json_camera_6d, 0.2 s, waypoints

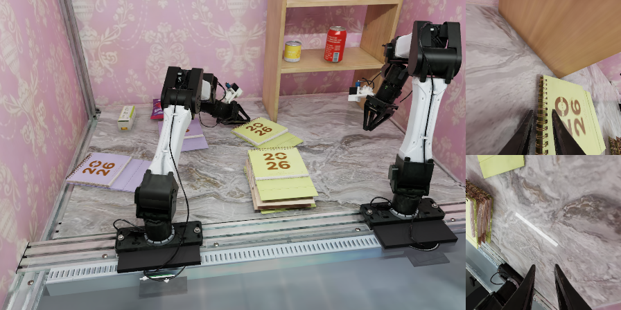R 424 -91 1137, -36 85 38, 72 -1 70, 29. L 42 -129 1343, 81 29 51, 56 -13 -82, 28. Camera 657, 0 -83 -55
{"right": {"position": [0.424, -0.091, 1.137], "rotation": [-0.598, -0.522, 0.609, 0.718, -0.010, 0.696], "gripper": 0.029}, "left": {"position": [0.042, -0.129, 1.343], "rotation": [0.169, -0.949, 0.267, 0.558, -0.131, -0.819], "gripper": 0.028}}

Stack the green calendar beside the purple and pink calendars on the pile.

{"right": {"position": [0.424, -0.091, 1.136], "rotation": [-0.598, -0.521, 0.609, 0.718, -0.011, 0.696], "gripper": 0.029}, "left": {"position": [0.043, -0.107, 1.348], "rotation": [0.185, -0.933, 0.308, 0.593, -0.144, -0.793], "gripper": 0.030}}
